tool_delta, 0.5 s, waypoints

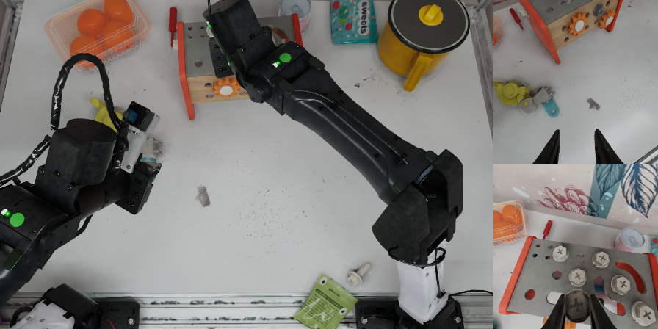R -16 651 463, -17 65 74, 97 -2 24, 22. L -156 648 226, 32 78 54, 86 -1 -50, 32. Camera 876, 1 94 33, 100 -1 0

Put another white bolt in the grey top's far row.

R528507498499509506478 L499500500500500500499
